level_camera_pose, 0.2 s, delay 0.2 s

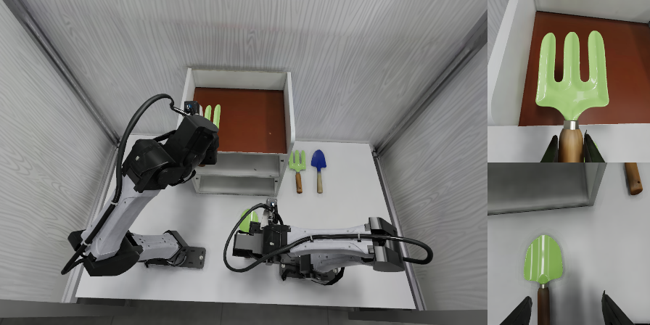R 88 859 248, 2 81 59, 99 4 -10, 64. L -94 582 392, 14 67 73, 99 -14 -6, 22. Camera 976, 2 87 50, 100 -2 0
R522715312502581559599504490064 L477645348514567573599486494022

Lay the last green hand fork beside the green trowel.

R535715323506582556600497493053 L479648333535562570594477474017
